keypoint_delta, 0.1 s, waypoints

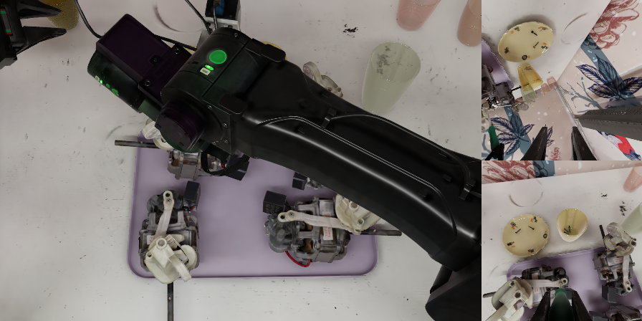R -20 503 342, 12 74 66, 99 -1 -16, 19. L -252 505 456, 67 54 51, -26 -47 84, 22. Camera 728, 0 90 44, 100 0 0

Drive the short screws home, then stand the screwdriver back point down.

R492494498505498500468501506 L500500500499498504501502496
